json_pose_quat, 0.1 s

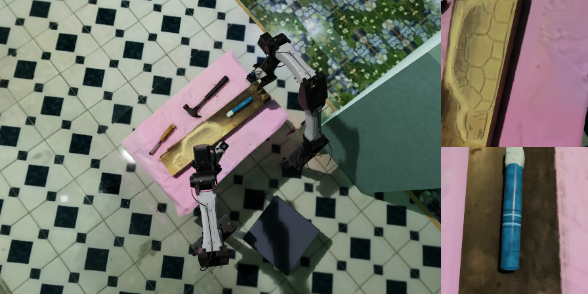R 371 -282 139, -5 59 -80, 100 -4 -9, 38. L 248 110 223, 29 -29 -91, -95 -16 -25, 46. Camera 77 201 1420, 15 -14 -98, -67 -74 0
{"right": {"position": [0.371, -0.282, 0.139], "rotation": [0.245, -0.694, -0.648, -0.195], "gripper": 0.038}, "left": {"position": [0.248, 0.110, 0.223], "rotation": [0.013, 0.734, -0.647, 0.206], "gripper": 0.046}}

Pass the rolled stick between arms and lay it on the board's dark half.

{"right": {"position": [0.378, -0.280, 0.163], "rotation": [0.221, -0.684, -0.654, -0.236]}, "left": {"position": [0.247, 0.110, 0.223]}}
